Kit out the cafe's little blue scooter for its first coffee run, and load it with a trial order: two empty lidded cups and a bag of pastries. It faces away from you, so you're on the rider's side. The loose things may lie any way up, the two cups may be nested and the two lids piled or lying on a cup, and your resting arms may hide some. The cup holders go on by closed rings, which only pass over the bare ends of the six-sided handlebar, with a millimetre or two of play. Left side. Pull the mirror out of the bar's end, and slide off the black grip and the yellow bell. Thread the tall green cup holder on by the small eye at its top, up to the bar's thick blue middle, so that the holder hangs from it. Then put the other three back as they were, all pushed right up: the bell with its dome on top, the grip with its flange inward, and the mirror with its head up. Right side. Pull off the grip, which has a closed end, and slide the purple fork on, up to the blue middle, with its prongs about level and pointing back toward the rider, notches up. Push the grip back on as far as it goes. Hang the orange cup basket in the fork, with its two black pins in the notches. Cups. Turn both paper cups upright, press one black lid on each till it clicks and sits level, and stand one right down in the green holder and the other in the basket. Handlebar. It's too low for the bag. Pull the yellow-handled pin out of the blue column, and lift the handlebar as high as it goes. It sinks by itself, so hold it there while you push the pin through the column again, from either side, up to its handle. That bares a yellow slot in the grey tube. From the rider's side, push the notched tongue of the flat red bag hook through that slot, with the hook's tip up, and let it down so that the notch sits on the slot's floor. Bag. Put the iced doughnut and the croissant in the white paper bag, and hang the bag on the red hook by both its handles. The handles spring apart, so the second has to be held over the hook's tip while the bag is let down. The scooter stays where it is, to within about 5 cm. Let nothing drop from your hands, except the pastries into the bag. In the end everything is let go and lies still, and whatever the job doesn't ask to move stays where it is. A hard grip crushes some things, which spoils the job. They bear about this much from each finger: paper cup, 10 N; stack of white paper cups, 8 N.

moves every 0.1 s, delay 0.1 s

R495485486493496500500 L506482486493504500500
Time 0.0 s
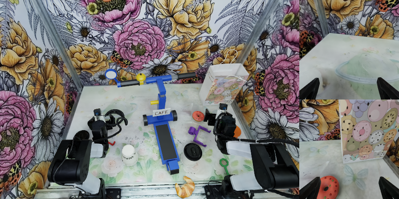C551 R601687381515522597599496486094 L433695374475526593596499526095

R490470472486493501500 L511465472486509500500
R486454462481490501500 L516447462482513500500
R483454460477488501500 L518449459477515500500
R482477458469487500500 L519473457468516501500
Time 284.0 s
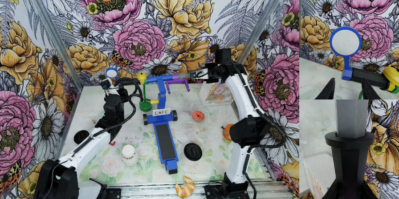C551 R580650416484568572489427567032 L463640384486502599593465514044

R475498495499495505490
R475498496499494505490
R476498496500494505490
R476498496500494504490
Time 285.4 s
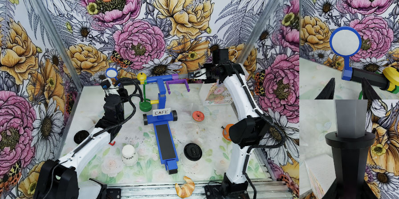C551 R576650415486568572490427568032 L463640384486502599593465514044

R445499492499491507490
R450500492498491507490
R455500493498492507490
R459500493498493506490
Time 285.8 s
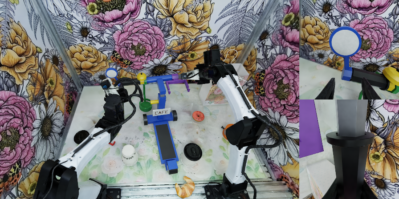C551 R566650414484568571489427567032 L463640384486502599593465514044

R467500495498493506490
R471500495498494505490
R473500495498494505490
R471500495498494505490
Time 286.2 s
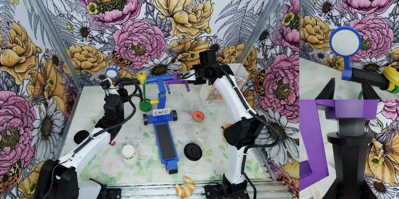C551 R563650413483568571489427567032 L463640384486502599593465514044

R470500495498493505490
R470500495498493505490
R473500495499494505490
R475500495499494505490
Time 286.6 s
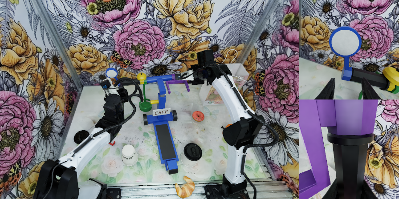C551 R561650413483568571489427568032 L463640384486502599593465514044

R475500496499494505490
R475500496499494505490
R475500495499494505490
R475500495499494505490
R475500496499494505490
R475500496499494505490
R475500495499493505490
R480500496499495504490 L489500490497499501500
R484500497499496503490 L479500479494498503500
R488500498499497503490 L471500470491498504500
R488500498499497503535 L467502465489497506500
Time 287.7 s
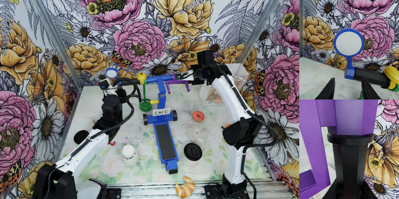C551 R561650413483568571489427568032 L459637379484503599593466516044

R488500498499497503535 L468511466486498507500
R489498500500497502524 L471519469483498508500
R500490501503500502500 L471523470482499509500
R506484498504502501500 L471523469481499509500
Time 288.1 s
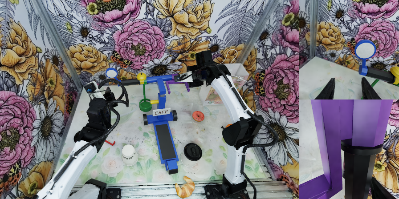C551 R559652411481571568487430570066 L448635368480510597593471523044

R511481495504503500500 L471519468482499508500
R511471486504504501500 L472515467483500508500
R511461478505505503500 L472509466484500508500
R511451472507506504500 L473506466486500507500
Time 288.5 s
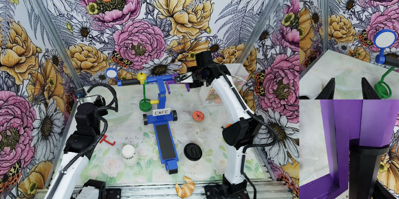C551 R559652409482573566487431572066 L438638357475523594594481530044

R509449472509509508500 L474505465486501507500
R507453477510512512500 L474506465485501507500
R507462484509515513500 L476506466485501506500
R506467492510517515500 L477506466486502506500
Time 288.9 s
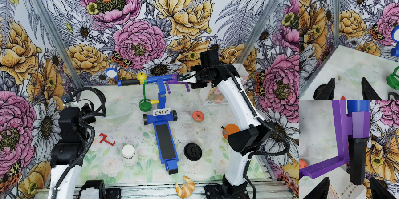C551 R559643399480571568496430571066 L427638346469532590593490536044

R505466495511518516500 L478507466486503506500
R505463495512518516500 L479507466486503506500
R503459492513520519500 L492504478490505504500
R501458489514521522500 L503504490493507502500
